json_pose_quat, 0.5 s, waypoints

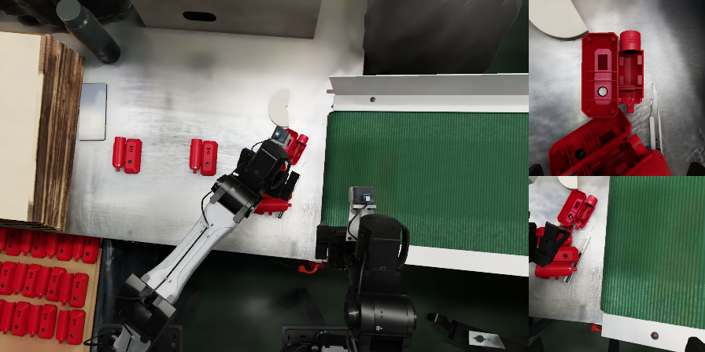R 288 -243 306, 48 -1 -88, 0 -100 0, 94. L 428 -103 103, 36 -30 -88, -46 -88 11, 94. Camera 286 -92 1083, 12 1 -99, 0 -100 -1
{"right": {"position": [0.288, -0.243, 0.306], "rotation": [0.003, 0.969, -0.001, 0.246], "gripper": 0.094}, "left": {"position": [0.428, -0.103, 0.103], "rotation": [0.108, 0.946, -0.219, 0.215], "gripper": 0.094}}

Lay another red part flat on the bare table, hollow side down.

{"right": {"position": [0.288, -0.243, 0.305], "rotation": [0.003, 0.969, -0.002, 0.247], "gripper": 0.095}, "left": {"position": [0.431, -0.110, 0.111], "rotation": [0.091, 0.936, -0.229, 0.250], "gripper": 0.095}}
